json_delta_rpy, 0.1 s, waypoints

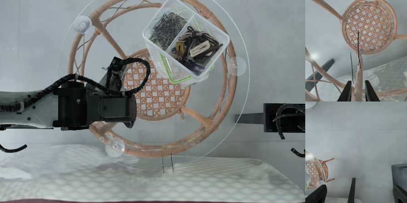R 271 -442 317, 48 0 -88, 1 -100 0, 94. L 51 126 24, 24 -13 -96, -40 -92 2, 19. Camera -9 4 704, 7 2 -100, 1 -100 -2

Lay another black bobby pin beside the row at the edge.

{"right": {"position": {"x": -0.2, "y": 0.0, "z": 0.2}}, "left": {"position": {"x": 13.2, "y": -3.1, "z": 2.6}, "rotation": {"roll": -2.5, "pitch": -3.6, "yaw": 2.5}, "grip": 0.22}}
